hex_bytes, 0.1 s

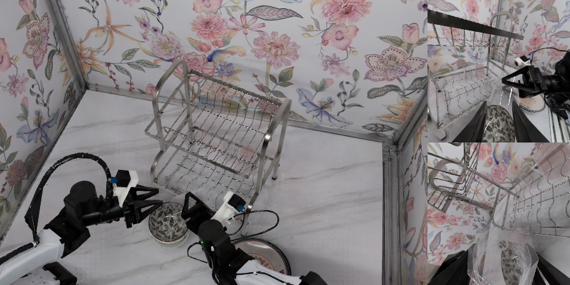R -44 1017 552, -31 23 92, 51 86 -4, 76. L -149 974 545, 94 9 32, 33 -18 -93, 40. Camera 1204, 0 80 59, 100 0 0

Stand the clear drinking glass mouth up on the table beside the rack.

8057FF8057F07FBA0740480080080080080080091A
